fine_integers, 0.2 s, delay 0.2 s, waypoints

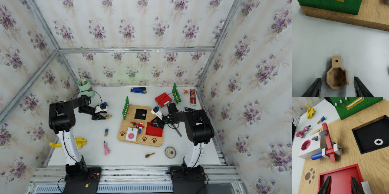R 314 -108 61, 6 86 -50, 87 -30 -40, 30. L 398 258 33, 7 -70 -71, -99 -10 0, 52. Camera -127 -60 887, 64 -1 -77, -1 -100 0
31361,-10761,6150,-18996,-10563,-6846,3010,39824,25792,3258,18602,-16822,7722,5206

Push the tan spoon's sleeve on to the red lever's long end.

31329,-10725,6139,-18996,-10612,-6917,2959,40100,24968,2093,18724,-16773,7619,5290
